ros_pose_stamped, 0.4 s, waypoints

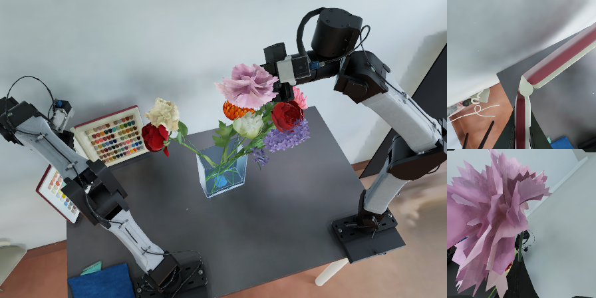R 154 81 591, -6 100 2, 72 2 69, 0. L 397 505 234, 41 -18 -89, -45 -89 -3, 14. Camera -248 223 1001, 55 -16 -82, -28 -96 0
right_pose: {position: {x: 0.1541, y: 0.0810, z: 0.5909}, orientation: {x: -0.255, y: -0.650, z: -0.651, w: 0.298}}
right_gripper: {position: 0.0000}
left_pose: {position: {x: 0.3969, y: 0.5050, z: 0.2338}, orientation: {x: 0.947, y: -0.226, z: 0.226, w: 0.039}}
left_gripper: {position: 0.0141}

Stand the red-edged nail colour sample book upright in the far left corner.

right_pose: {position: {x: 0.1539, y: 0.0811, z: 0.5910}, orientation: {x: -0.255, y: -0.650, z: -0.651, w: 0.298}}
right_gripper: {position: 0.0004}
left_pose: {position: {x: 0.3926, y: 0.4974, z: 0.2205}, orientation: {x: 0.948, y: -0.224, z: 0.219, w: 0.059}}
left_gripper: {position: 0.0456}
